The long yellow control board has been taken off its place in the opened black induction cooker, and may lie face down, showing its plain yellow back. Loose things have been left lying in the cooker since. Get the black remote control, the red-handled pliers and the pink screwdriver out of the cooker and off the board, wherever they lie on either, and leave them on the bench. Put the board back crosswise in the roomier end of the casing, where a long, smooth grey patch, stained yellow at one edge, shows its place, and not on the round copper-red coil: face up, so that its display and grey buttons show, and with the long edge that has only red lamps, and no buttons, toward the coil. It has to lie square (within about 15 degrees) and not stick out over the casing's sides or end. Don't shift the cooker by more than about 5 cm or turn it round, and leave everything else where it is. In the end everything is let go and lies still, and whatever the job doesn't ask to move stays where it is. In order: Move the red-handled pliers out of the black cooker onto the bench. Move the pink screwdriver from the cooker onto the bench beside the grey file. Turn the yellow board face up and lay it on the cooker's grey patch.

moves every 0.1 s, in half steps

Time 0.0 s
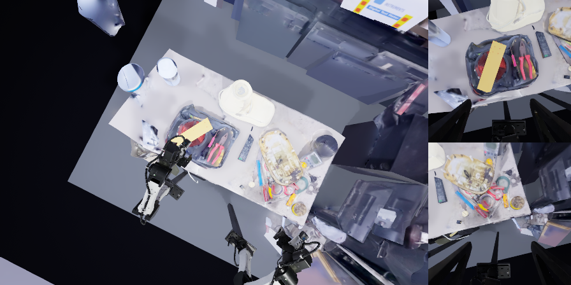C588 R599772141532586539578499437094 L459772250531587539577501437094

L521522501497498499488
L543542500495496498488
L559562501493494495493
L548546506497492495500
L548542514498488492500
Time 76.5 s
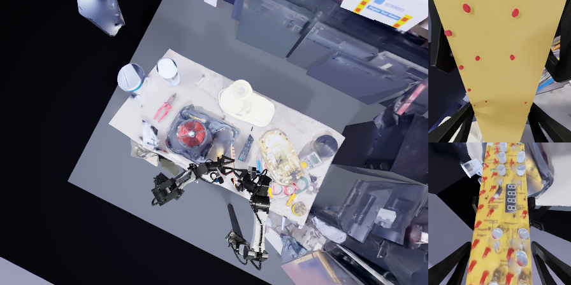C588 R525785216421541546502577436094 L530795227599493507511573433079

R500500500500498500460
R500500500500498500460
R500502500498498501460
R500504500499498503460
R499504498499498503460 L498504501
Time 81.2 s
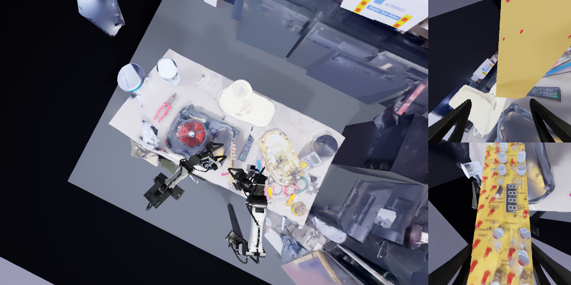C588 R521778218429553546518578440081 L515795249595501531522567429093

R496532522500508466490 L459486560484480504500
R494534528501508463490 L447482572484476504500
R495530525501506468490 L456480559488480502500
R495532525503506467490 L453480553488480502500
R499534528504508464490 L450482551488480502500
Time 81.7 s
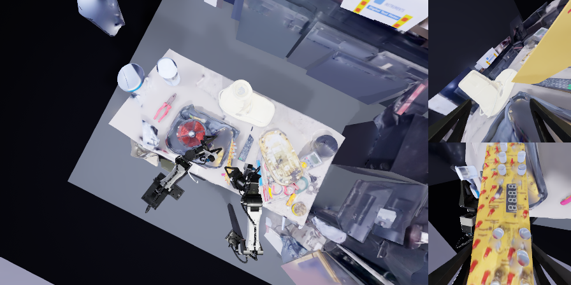C588 R518782220437562547529575440081 L507795262589507544531561427093

R497536529505508461490 L437478562486476503500
R499530528505506466490 L450476551489480501500
R499532528505506466490 L447476546488480499500
R500534531507506465490 L443480543487480500500
R499538532507506462490 L429476550485474501500
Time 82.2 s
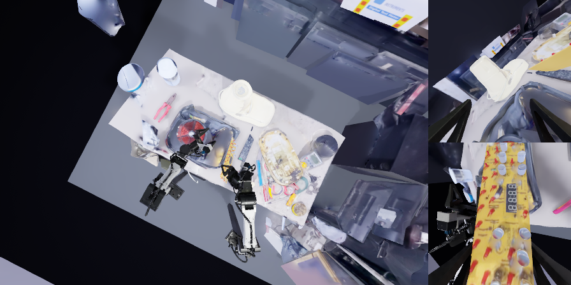C588 R515786223448570548541570442081 L496794273581513557541556428093

R500532530506506468490 L442474541488480499500
R500534530507506465490 L440474536488480499500
R502532530508506464490 L434478534486478498500
R501536533510506459490 L422476541486474498500
R502532530509506466490 L437474530490480498500
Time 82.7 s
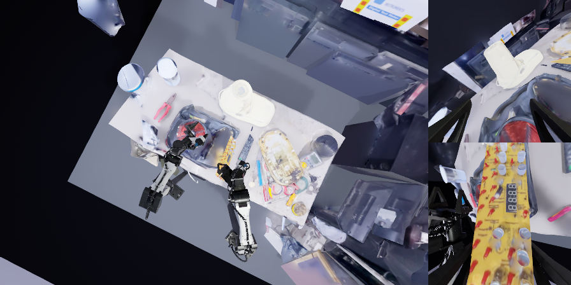C588 R511792225457576548553564445081 L482792282570519569553551432093

R499540537510506459490 L464478514495488498500
R496548540514506452490 L487484500
R493558547516506444490 L495482496
R489564548517504442490 L497478495
R491564556521504440490 L498476496
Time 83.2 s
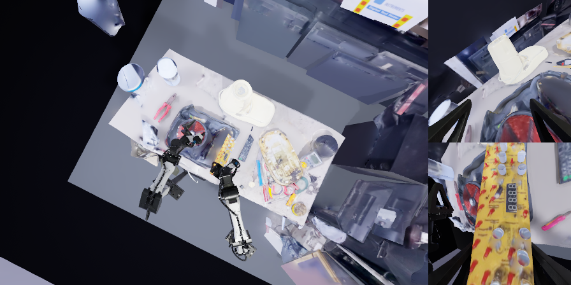C588 R505802226474584548569551449081 L479792284567521571555549432093

R497564560525506440490 L498474496
R499558564528506441490 L498472496
R499552564530506440490 L498472496
R498558562529506438490 L498472496
R499566559526506437490 L498472496
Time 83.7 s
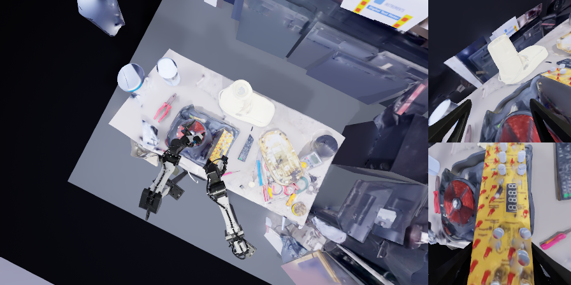C588 R500816232497584554584531456081 L479793284567522571555549432093

R498568557527506439490 L498472496
R500558556529508442490 L498472496
R507532553529510456490 L498472496
R514522545528512467490 L498472496
R518514540527512477490 L498474496
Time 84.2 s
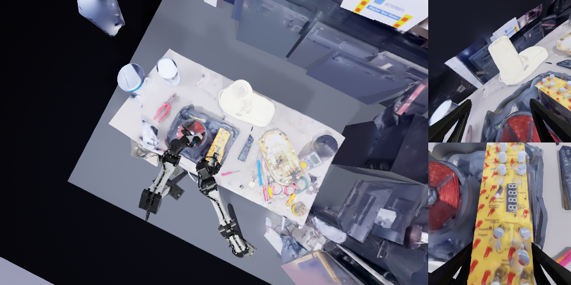C588 R496829235512581557591513461081 L479791283567521571555549433093

R521516536524512481490 L499482498
R520524526518512482490 L499494498
R516522523517512485490
R517526520515512485490
R516530519512512485490
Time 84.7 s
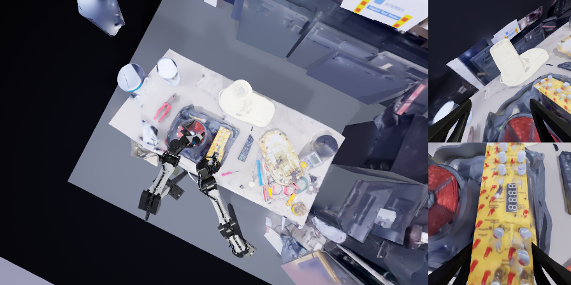C588 R497832237514578561591513462081 L479789283568519571556550434093

R515530517512512485490
R515528517512512485490
R515528515512512485490
R515522515512512485490
R515518515512512485490
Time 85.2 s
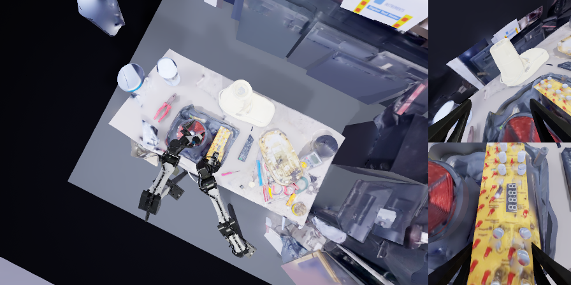C588 R497835238515577562591513461081 L479789283567519571556549434093

R515514512511512486490
R515514512511510486490
R514512511511510486490
R514512511511512486490
R514512511511512486490
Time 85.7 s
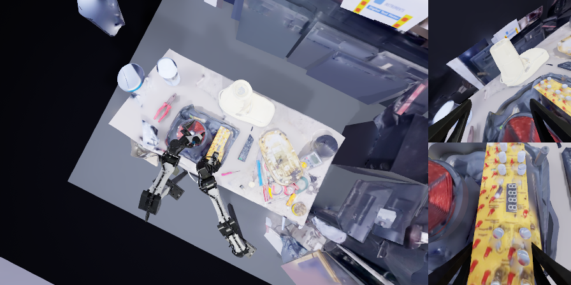C588 R497835238515577562591513462081 L479789283567519571556549434093

R515512512511512486490
R515512512511512486490
R515512512511512486490
R515510512511512487490
R515510512511512487490
R514508511510510488490
R515506508510510488490
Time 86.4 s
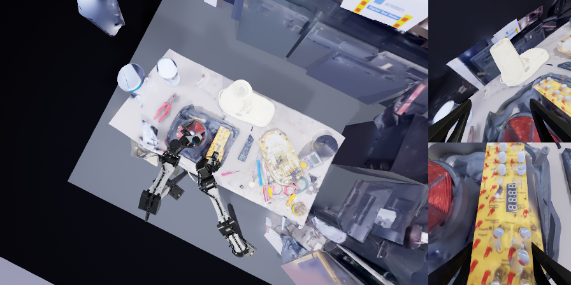C588 R497836239516576562591512461081 L479789283567519571556549434093

R515506508508510489490
R517506507508510489490
R517504507508510489490
R515504508508510489490
R517504507508510489490
R517504507508510489490
R517504507508510489490
R517504507508510489490
R515504508508510489490
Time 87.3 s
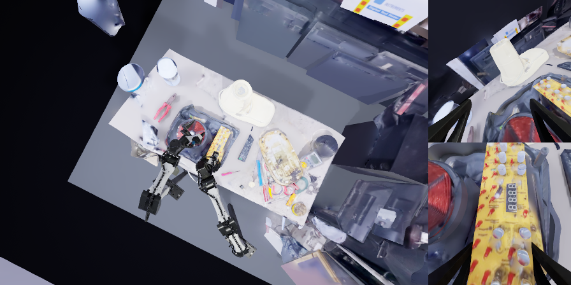C588 R497836239517576563591512461081 L479789283568519571556549433093

R514504506508510489490
R511504503504508491490
R511500503505506493490
R511500503503506494490
R511498503503506494490
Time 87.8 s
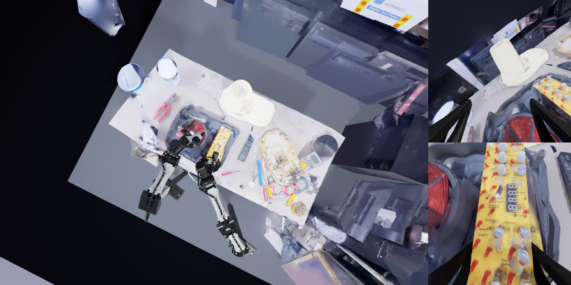C588 R498837239520575564591510460081 L479789283568519571556549433093

R510498502503506494490
R511498503504506495490
R512506505504506495490
R512514505504506495490
R512514505503506496490
R513520504502506495490
R513524502500506496490
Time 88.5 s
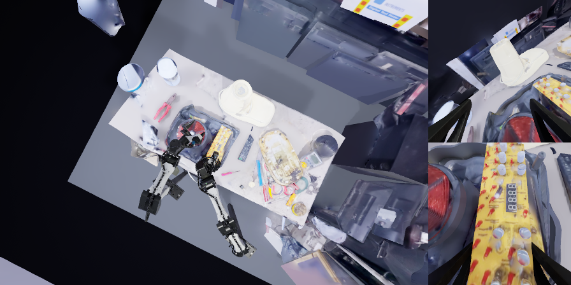C588 R498837240520573565591511460081 L479789283568519571556549433093

R513528504500506496490
R514532502498506496490
R513538500497506495490
R512538498497506495490
R512538496496504497490
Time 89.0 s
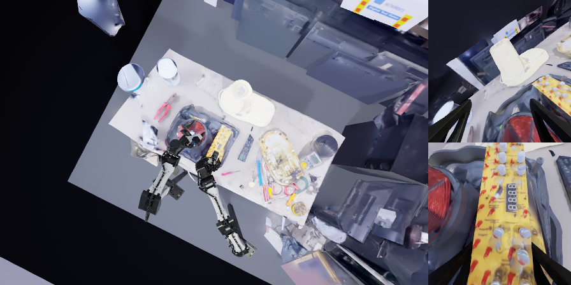C588 R498837241521572566591511459081 L479789283568519571556549433093

R512538496495504496490
R512538494494504497490
R513538491492504497490
R512538492492504497490
R512538492492504497490
R512538492492504497490
R512538492492504497490
R512538492492504497490
R512538492492504497490
R511528490490504498490
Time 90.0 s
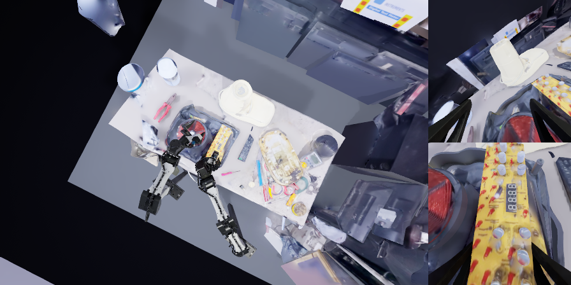C588 R498837241521571567590512459081 L479789283568519571556549433093

R509520486487502500490
R509514482483502502490
R507510478482502505490
R505514479482502505490
R502520478484502504490
R503520480484500504490
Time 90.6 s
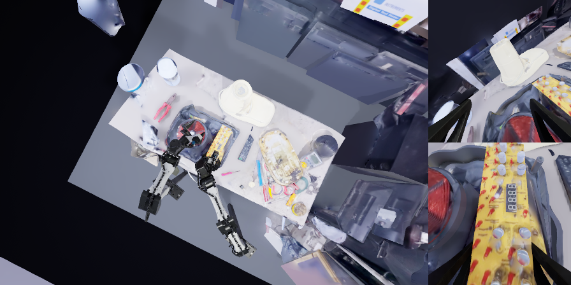C588 R498837241521572566590511458081 L479789283568519571556549433093

R503520480486500503490
R504520482486500503490
R503520480486500503490
R503520480486500503490
R503520480486500503490
R503520480486500503490
R504520482486500503490
R504518482486500503490
R502516483488500502490
R502518483488500499490
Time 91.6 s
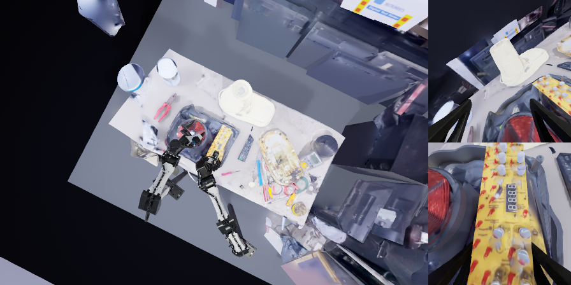C588 R498837241520573565590513458081 L479789283568519571556549433093

R502518483488500499490
R505518484488500499490
R505518484488500499490
R505518484488500499490
R502518483488500499490
R505518484488500499490
R505518484490500498490
R506518486490500498490
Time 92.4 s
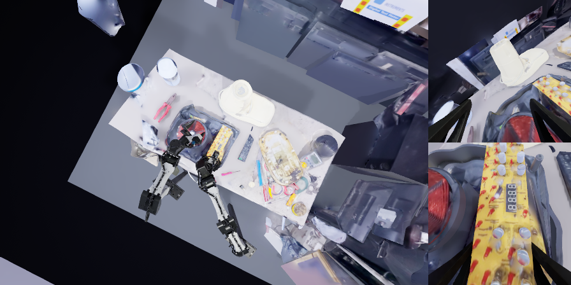C588 R498837241520574564589513457081 L479789283568519571556549433093

R503518485490500498490
R502516483490500498490
R501516479488498499490
R501514477487498500490
R501514475485500501490
R501514475484500499490
R501514477486498498490
R499514480488498499490
R500514482491498500490
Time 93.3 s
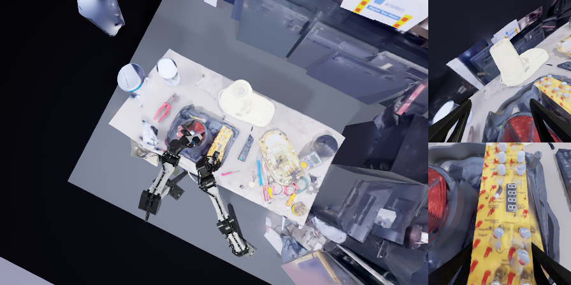C588 R498837240520575563589512456081 L479789283568519571556549433093

R500514482491498500490
R498514483491498500490
R498514483491498500490
R500514482491498500490
R500514482491498500490
R498514483491498500490
R498514483491498500490
R500514482491498500490
R500514482491498500490
R498514483491498500490
R500514482491498500490
R498514483491498500490
R500514482491498500490
R498514483491498500490
R498514483491498500490
R500514482491498500490
R500514482491498500490
R500514482491498500490
R498514483491498500490
R498514483491498500490
R498514483491498500490
R499510489491498500514
R500506496491498500510
R500506496491498500509
R507510496491500496500
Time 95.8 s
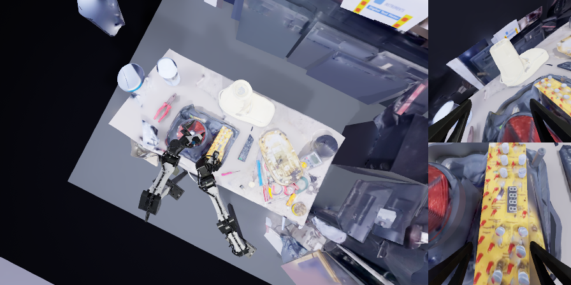C588 R497837240518577561589513457091 L479789283568519571556549433093

R503472480495500496500
R499436462
R507406440
R514378418
R517350415
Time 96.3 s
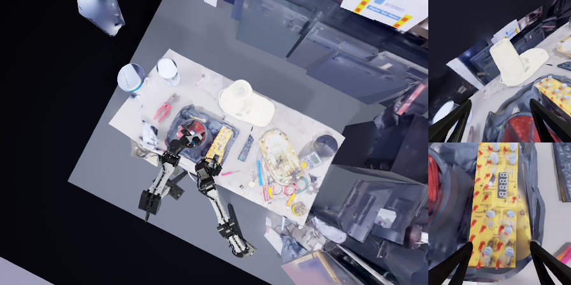C588 R498835229520583553590506457091 L479789283568519571556549433093

R516358449513500500500
R520348460520502503500
R511378483522502502500
R510406488518500500500
R502420504521500501500
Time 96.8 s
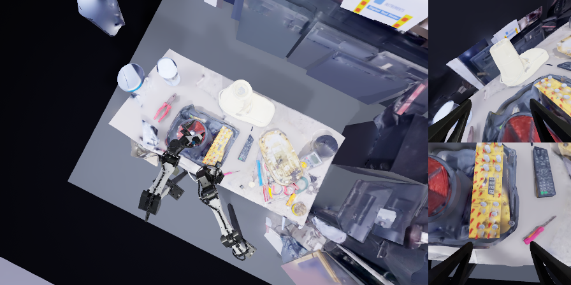C588 R501823221520583552590506456091 L479789283568519571556549433093

R501428506521500501500
R499426507521500501500
R497420511522500502500
R498418513523500501500
R498416513523500501500
R496416513523498501500
R496416513523498501500
R496416513523498501500
R496416513523498501500
